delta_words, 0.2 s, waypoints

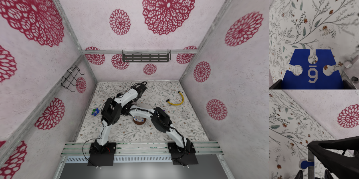R -60 674 461, 18 30 94, 69 -71 10, 30. L -43 686 485, -39 77 50, 71 60 -37, 80. Camera 799, 0 77 64, 100 0 0

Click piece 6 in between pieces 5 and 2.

R right 3 down 8 away 3 cw 1 tipright 1 open 1 L right 0 tipaway 0 close 41
